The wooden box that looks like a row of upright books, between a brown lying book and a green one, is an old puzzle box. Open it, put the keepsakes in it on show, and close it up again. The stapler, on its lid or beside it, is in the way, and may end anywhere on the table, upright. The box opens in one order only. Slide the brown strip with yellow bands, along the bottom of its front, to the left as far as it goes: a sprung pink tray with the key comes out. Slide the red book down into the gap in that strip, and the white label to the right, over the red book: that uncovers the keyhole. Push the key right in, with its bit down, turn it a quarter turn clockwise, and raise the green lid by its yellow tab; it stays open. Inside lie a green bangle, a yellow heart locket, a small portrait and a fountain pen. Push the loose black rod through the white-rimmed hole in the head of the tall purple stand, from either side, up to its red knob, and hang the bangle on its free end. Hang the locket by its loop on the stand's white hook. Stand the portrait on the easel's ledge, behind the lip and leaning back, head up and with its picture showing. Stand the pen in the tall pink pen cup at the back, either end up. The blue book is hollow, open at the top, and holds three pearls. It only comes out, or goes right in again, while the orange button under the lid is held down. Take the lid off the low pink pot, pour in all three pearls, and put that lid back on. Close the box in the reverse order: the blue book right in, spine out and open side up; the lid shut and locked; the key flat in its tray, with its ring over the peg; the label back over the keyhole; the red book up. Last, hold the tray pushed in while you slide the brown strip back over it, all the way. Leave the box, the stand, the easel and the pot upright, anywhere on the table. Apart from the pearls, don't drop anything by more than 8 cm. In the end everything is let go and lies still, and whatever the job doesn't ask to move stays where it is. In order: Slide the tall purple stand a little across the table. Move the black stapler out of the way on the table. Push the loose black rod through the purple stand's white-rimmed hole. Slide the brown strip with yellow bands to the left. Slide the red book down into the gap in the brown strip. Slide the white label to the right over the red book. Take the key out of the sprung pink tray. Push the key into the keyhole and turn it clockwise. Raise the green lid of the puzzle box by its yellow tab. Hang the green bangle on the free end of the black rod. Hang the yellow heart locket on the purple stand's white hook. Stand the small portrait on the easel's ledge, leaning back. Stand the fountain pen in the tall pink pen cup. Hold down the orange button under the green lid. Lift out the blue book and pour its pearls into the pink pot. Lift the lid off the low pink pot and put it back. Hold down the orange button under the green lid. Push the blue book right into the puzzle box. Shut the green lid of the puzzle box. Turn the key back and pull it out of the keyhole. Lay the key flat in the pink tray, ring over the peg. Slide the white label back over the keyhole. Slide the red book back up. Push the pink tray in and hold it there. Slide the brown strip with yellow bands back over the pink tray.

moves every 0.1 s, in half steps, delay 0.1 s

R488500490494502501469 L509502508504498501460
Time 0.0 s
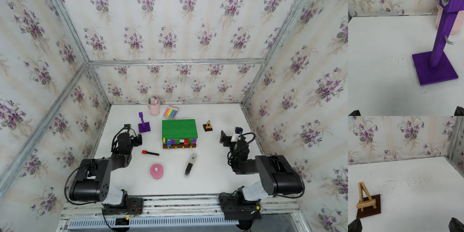C550 R593692377507519598599506492089 L436701377491546588600501509088

R477502481490504502469 L517504514507496501460
R463502470485506503483 L527506524514492501472
R461510463479510504500 L529504531519488502492
R464522458473512504500 L529496537524484502500
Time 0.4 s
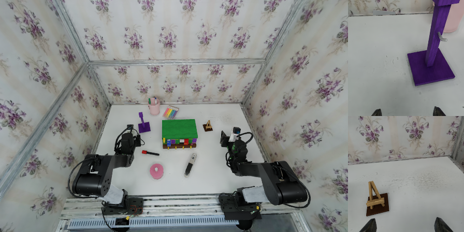C550 R585689373505522597600507493065 L442705380490545589600503509051

R470530455469516503500 L525486539528482500500
R476530457468518502500 L533478552537478499500
R477524461469518503500 L541472567544476500500
R485514470475518503500 L541472567544476500500
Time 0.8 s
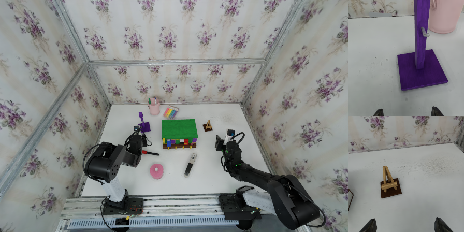C550 R577691366507535594599507490065 L450710386485536592599505514051

R481514466475518503500 L519470562538478497500
R473512460473518501500 L498468560531480497500
R464508455473518501500 L488470550524486496500
R465504454473520501500 L485482537515490497500
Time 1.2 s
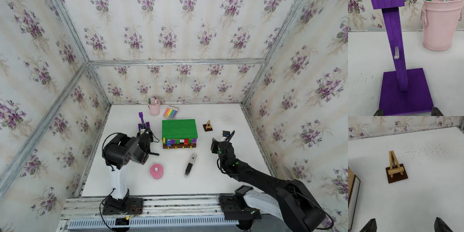C550 R570693362508544589599508487065 L453708394480525595598503520051

R471506451473522501500 L485490519510492498500
R475510449472524500500 L486492511507492498500
R476514447470524499500 L488492508504494498500
R476512447471524497500 L491492508504494498500
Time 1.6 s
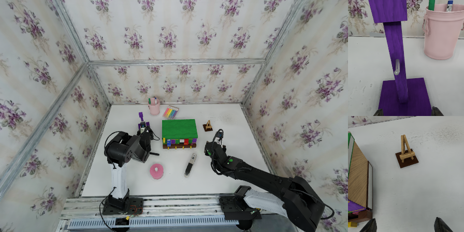C550 R559693354510558581598508481065 L452708395479523595598502521051

R477508446473522499500 L491494508504496498500
R476506444474522497500 L491494508504496498500
R477506446474522497500 L491494508504496498500
R476504447475520496500 L491494508504496498500
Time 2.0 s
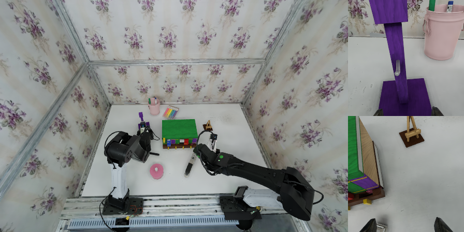C550 R551694348513567573597508476065 L452708395479523595598502521051

R476502447475520496500 L492494507504496498500
R473502445474518497500 L493496505
R465504438470518499500 L495498503
R459506433467518499500 L496500502
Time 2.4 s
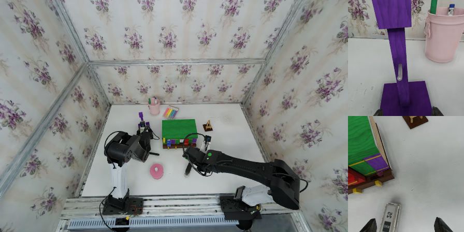C550 R541694340515576563595507469065 L452707396479522595598501522051

R457506429466518498500 L496500502
R478506444473514496500 L496500502
R486512447474514494500 L496500502
R491516454475512493500 L496500502
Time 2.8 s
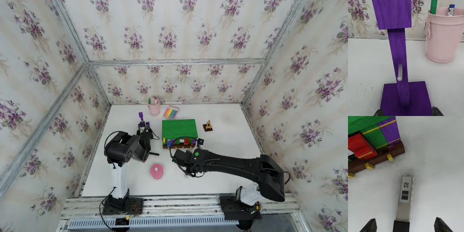C550 R534695334516583553593506463065 L452707396479521595598501522051

R481518456475510493500
R485516462479508494500
R502516476485506493500
R514518486491504492500
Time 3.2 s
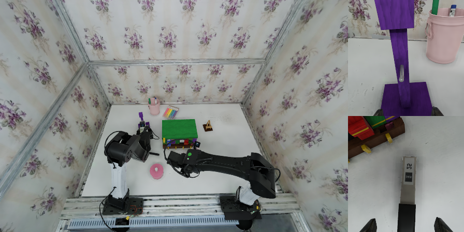C550 R528699330516588544592503460065 L451707396478521595597501523051

R518518494495504491500
R520522498496502489500
R520524498496502489500
R521520496496502489500
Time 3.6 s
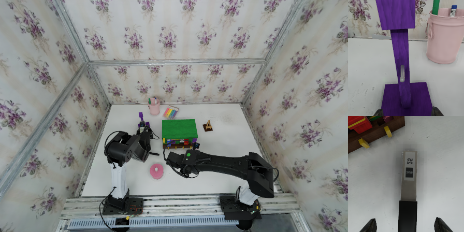C550 R528701329516589543591503459065 L451707396478521595597501523051

R521518499498502490500
R521520499498502490500
R523518500498500490500
R521514499498500490500
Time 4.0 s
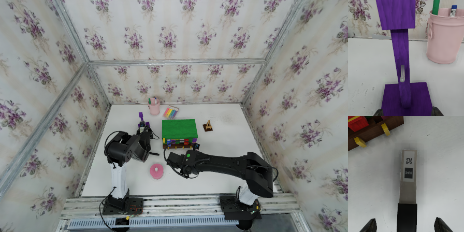C550 R529703330516589543591503459065 L451707396478521595597501523051

R520508498498500490500
R518506497497500487500
R518504497497500487500
R519504495497500487500
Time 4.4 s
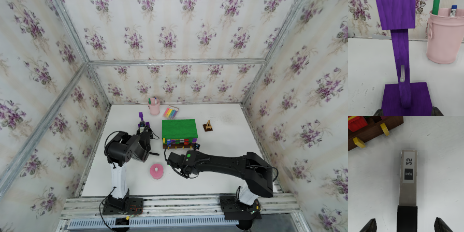C550 R529704330516589543591503459065 L451707396478521595597501523051

R518502497497500487500
R518502497498500490500
R518502497498500490500
R518502497498500490500
R519502495497500487500
R519502495497500487500
R519502495496500489500
R518500497498500490500
R518500497498500490500
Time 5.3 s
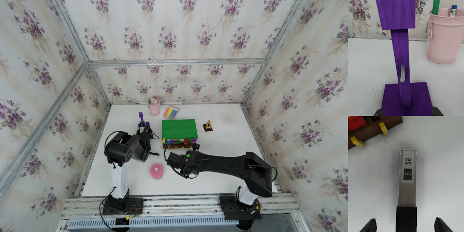C550 R529704330517589543591503459065 L451707396478521595597501523051

R518500497498500490500
R518500497498500490500
R518500497498500490500
R515500497498500490500
R511500499498500493500
R506500499
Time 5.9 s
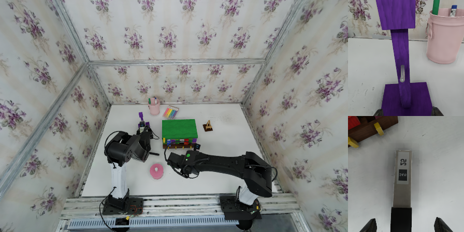C550 R531704329520589541591499458065 L451707396478521595597501523051

hold
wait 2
L499502504
L497502507
L492504519499498502500
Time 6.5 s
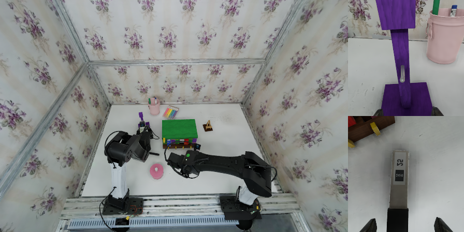C550 R531705329521589541591498458065 L451707397477521595597501523051

R499496502 L490506528
R496496502 L492508532
R499496502 L493514528
R499496502 L496518520493502502500
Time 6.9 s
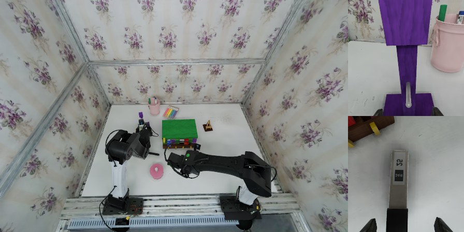C550 R531704329521589541591498458065 L448706402474519595597499526051

L500520516493504502500
L501518514493504502500
L501518514493506502500
L503516513495506503500
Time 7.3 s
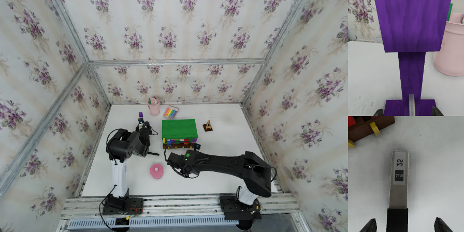C550 R531704329521589541591498458065 L447707405474519595596499527051

L504516511495506503500
L505516509495504503500
L505510507495504503500
L505508504495504503500
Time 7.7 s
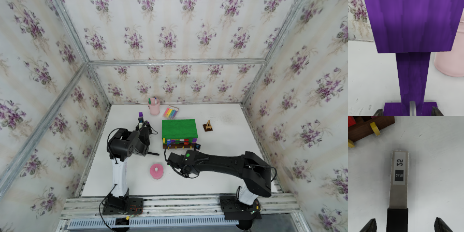C550 R531704329521589541591498458065 L447708406474519595597499526051

L504508501495504503500
L506510499495504503500
L506510499495504503500
L506510499493504502500
L506508499493504502500
L506508499495504503500
L506506499496504502500
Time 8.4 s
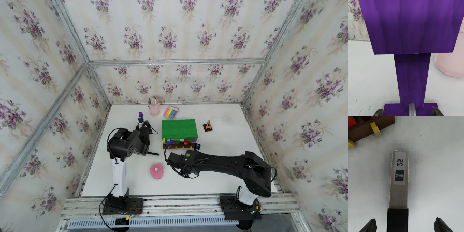C550 R531704329521589541591498458065 L447709406474520595597500526051

L506506499496504502500
L506506499496504502500
L506506499496504502500
L506504499496504502500
L506506499496504502500
L506504499
L504504501
L504504501
L504504501
L504504501
L504504501
L503502500
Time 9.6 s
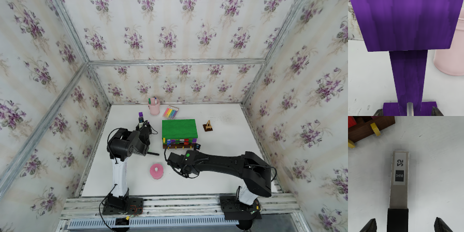C550 R531704329521589541591498458065 L448709407475521595597500525051

hold
hold
hold
hold
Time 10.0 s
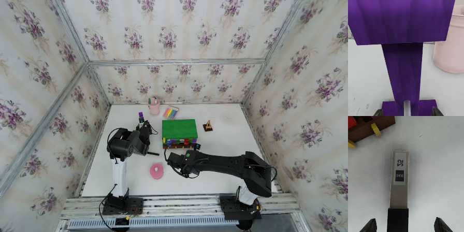C550 R531704329521589541591498458065 L448710407476522595597501525051

hold
L500496500500500500460
L500496500500500500460
L500496500500500500469
L500496500502500501485
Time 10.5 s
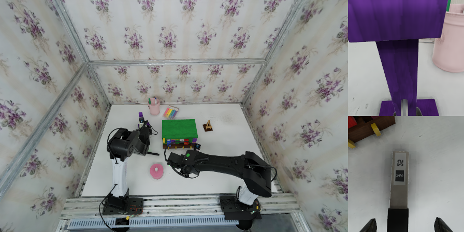C550 R531704329521589541591498458065 L448710407476522595597501524015

L500496500502500501486
L498496499502500501486
L498496499
L498496499
L498496499
L498496499
L498496499
L498496499
L498496499
L498496499
L500496500
hold
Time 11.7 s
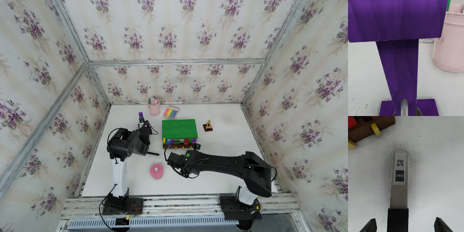C550 R531704329521589541591498458065 L448710407477522595597502524015

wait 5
L500492500
L498486499
L485484493
L472480487
L459482484
L457484486
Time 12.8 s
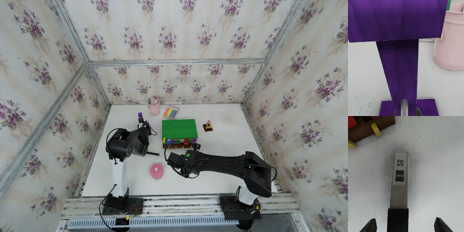C550 R531704329521589541591498458065 L445710405477523595597502523015

L462484490
L471484492
L481484495
L484490497
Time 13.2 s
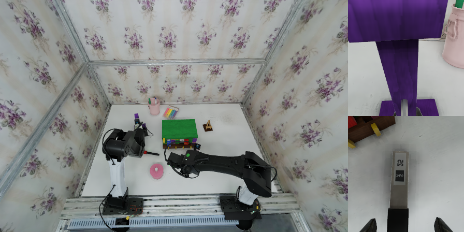C550 R531704329521589541591498458065 L441710403477523595597502523015

L487496500501500498490
L486502499
L488502498
L488504498
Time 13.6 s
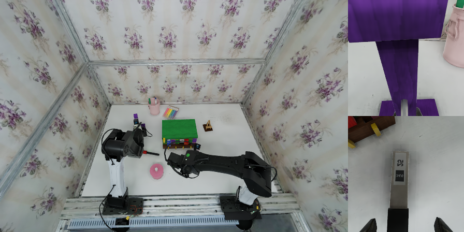C550 R531704329521589541591498458065 L440710403479522595598501522015

L491506498
L493506499
L493506499
L493506499
L493506499
L493506499
L493506499
L493506499
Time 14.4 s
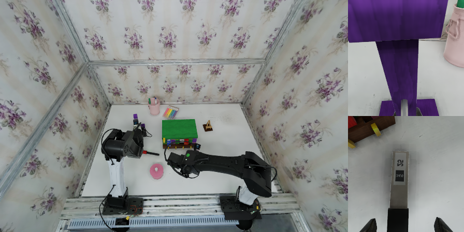C550 R531704329521589541591498458065 L440710403479522595598501522015

L494506501
L494506501
L494506501
L494506501
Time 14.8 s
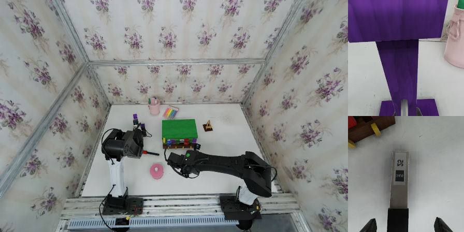C550 R531704329521589541591498458065 L439710403478521595598501522015

L494506501
L497506500
L497506500
L497506500
L497506500
L497506500
L497506500
L497506500
L497506500
L497506500
L497506500
L498506499
L501506498
L501506498
L501506498497500500536
L501506498497500500536
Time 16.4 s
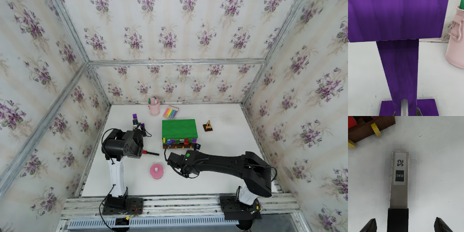C550 R531704329521589541591498458065 L438710403477521595597501524035

L501504498499500502527
L510500500
L514498501
L514496501
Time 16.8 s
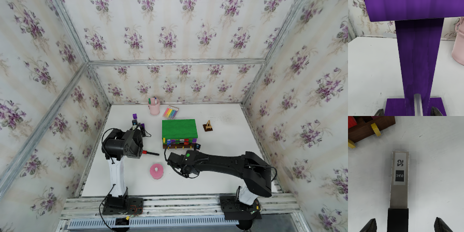C550 R531704329521589541591498458065 L437711403475522594597502526049

L516494503501506498500
L516494503501506498500
L516494503501506498500
L516494503501506498500
L516494503501506498500
L516494503501506498500
L514494501
L512494502
L509494502
L507494501
L507494501
L507494501
L507494501
L507494501
L507494501
L504494501
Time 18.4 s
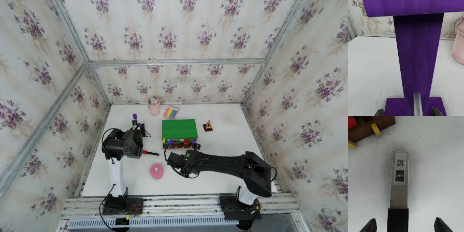C550 R531704329521589541591498458065 L437711403475522594597502525049

L504494501
L504494501
L503494500
L503494500
L503494500
L503494500
L503494500
L503494500
L503494500
R499506502 L505494494
R498510506 L506492487
R498524512500502500500 L508488468
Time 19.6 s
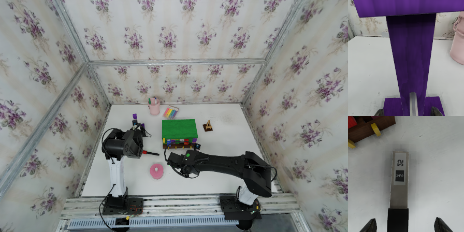C550 R531704329520589541591498458065 L438711402476522595597502524049

R498536519501504498500 L509488454
R500536516 L506486461
R506544512 L504482467506496499500
R510544510 L500480469506494499500
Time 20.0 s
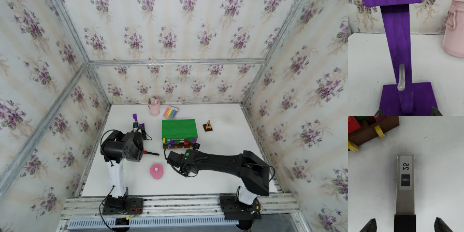C550 R530706332519589542590501457065 L441711396479524595598502521049

R512544510 L498482468506494499500
R511540509 L497482472507494501500
R509538508 L494484479507494501500
R511538506 L493486484506494499500
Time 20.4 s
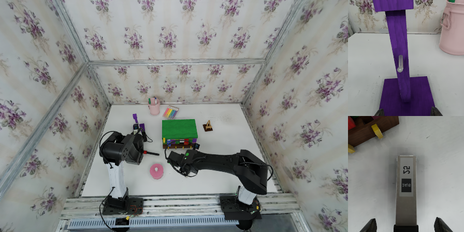C550 R530709333519589542590501457065 L442710392479524595598502521049

R513538506 L493486487506494499500
R513538506497500495500 L494484488506494499500
R512536504 L493488489506494499500
R512536504 L491490492504494501500
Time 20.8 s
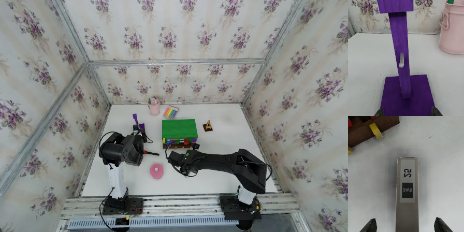C550 R531712334519589542590501457065 L442709390479524595598502521049

R512532502498500493500 L491492495504494501500
R511528499498500493500 L491492495504494501500
R513524497498500493500 L491492495504496501500
R513522497498500493500 L491492495506496499500
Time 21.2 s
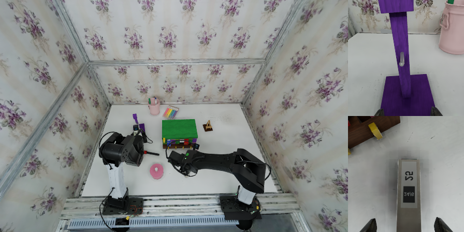C550 R530713335519589542590502457065 L442709390478524595598502522049

R513522497498500493500 L491492495504496501500
R513522497498500493500 L491492495504496501500
R513522497498500493500 L491494495
R514522496498500493500 L491494495
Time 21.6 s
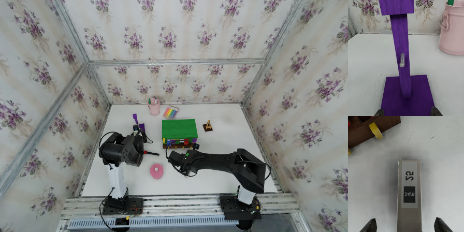C550 R530713335519589542590502457065 L442709390478523595598502522049

R514522496498500493500 L491494495
R511520496497500495500 L491494495
R507514498 L491494495
R507514498 L493496497
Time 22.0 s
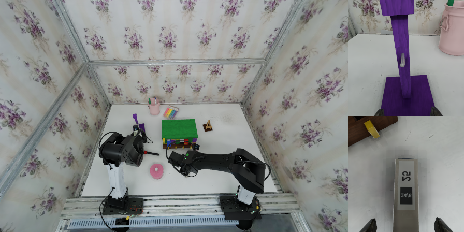C550 R531714334520589542590501457065 L442708390478522595598502522049

R508514499 L493496499
R508514499 L494498501
R507514498 L496500499
R507514498 L496500499
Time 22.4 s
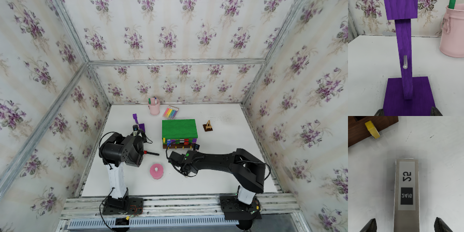C550 R531714335520589542590500457065 L442707390477521595597501523049

R508514496 L496502499
R507514498 L496502499
R507514498
R507514498
R507514498
R507514498
R507512498
R507508498
R504504498
hold
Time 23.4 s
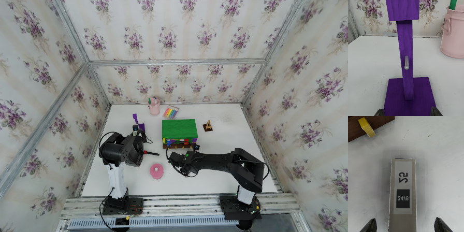C550 R532716334521589541590498457065 L441707390477521595597501523049

hold
hold
R498500499500500500460
R498500499500500500460
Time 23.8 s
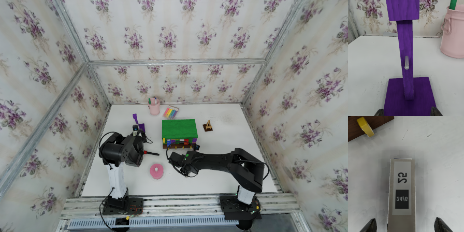C550 R532716334521589541590499457046 L441707390477521595597502523049

R498500499500500500460
R500500500500500500473
R501500498500500500475
R501500498500500500475
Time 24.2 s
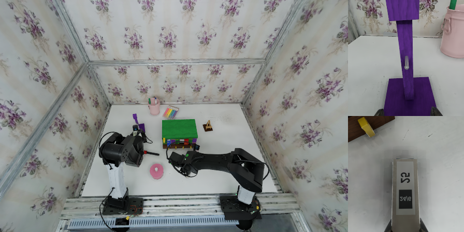C550 R532716334521589541590499457025 L441708390477521595597502523049

R501500498500500500475
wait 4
R501492498 L503498497496502502500
R501484498 L504496495493506505500
R507462503 L507490488487514513500
R513440506 L514478483481522521500
R538438520 L517474483480526522500
R554442536502502504490 L517480483478528524500
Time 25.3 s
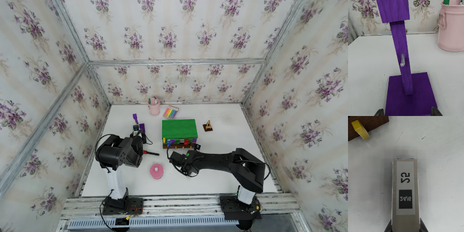C550 R535713335523589540590496456025 L443704387481524595598510516049

R567456544 L515498481474526523500
R550474527 L513512484476520517500
R544482528502494501490 L514510483476520517500
R542482537503494505490 L512506482478522518500
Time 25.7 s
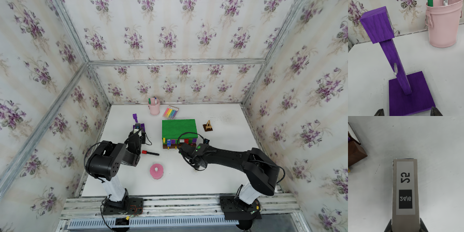C550 R546710340525589539588495454025 L444702386488531594598521506049

R556478545505494507490 L514496480476524520500
R538476539507496508490 L510496485483520515500
R531476541507492508490 L511500483480520515500
R534478543505492509490 L512502482479520516500
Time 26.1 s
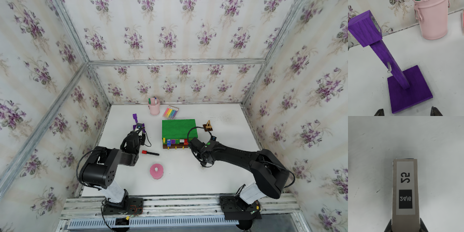C550 R558709345526589538588494453025 L446701383494539592595530494049

R552480550505494509490 L514496480478522518500
R536478542507494508490 L512488489484518513500
R532476544507490508490 L512490492483520515500
R534476548508490509490 L512490492482520516500
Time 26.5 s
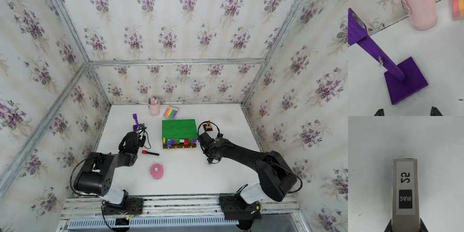C550 R567709349527589536588493452025 L447701380497545589592536485049

R551476554508492509490 L513488487481524518500
R535476546509494508490 L510484490487518513500
R532476546509490508490 L512488489486520511500
R535476552511490509490 L511490486483520515500
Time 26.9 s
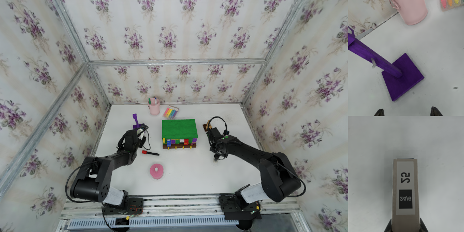C550 R577709354526590534587493451025 L448701378501552586587542474049

R553476561511492509490 L514486486482522516500
R535474552512492507490 L512482489487518513500
R533472555513490506490 L513486487486520511500
R535472562515490507490 L514490483483522515500
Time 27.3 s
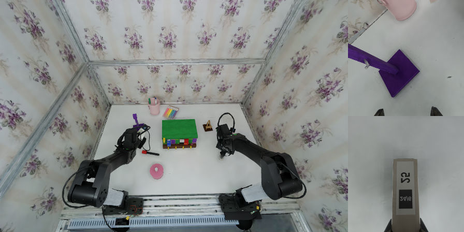C550 R587709358526591533587493451025 L449700376503558581580547464049

R553472571514492508490 L515486481482524516500
R537472566515492507490 L513482487488518511500
R533468573516490505490 L514484486486520511500
R537464579518490507490 L517490483484520513500
